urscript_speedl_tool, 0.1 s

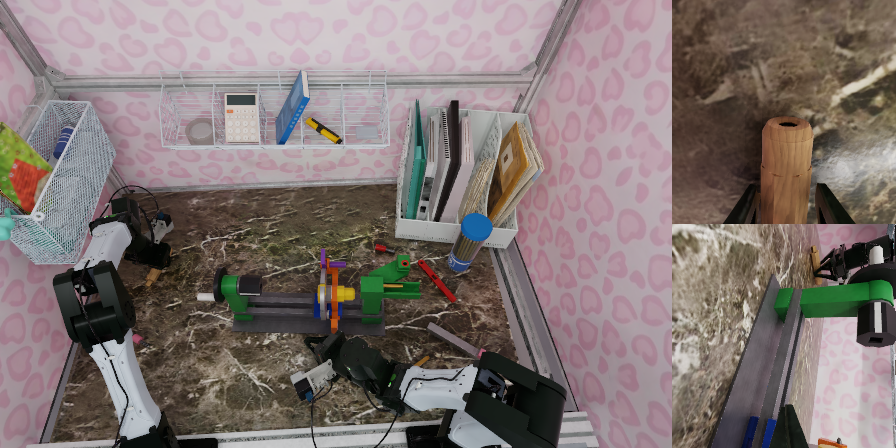R -61 883 293, -75 39 53, -21 -90 37, 0. L -489 964 544, 4 98 19, 97 1 -23, 38. Camera 979, 0 82 57, 100 0 0

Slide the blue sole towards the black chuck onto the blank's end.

speedl(in_tool([0.000, 0.000, 0.000, 0.00, 0.00, 0.00]), a=5) # right
rq_move(255) # right
speedl(in_tool([0.000, 0.000, 0.000, 0.00, 0.00, 0.00]), a=5) # left
rq_move(153) # left
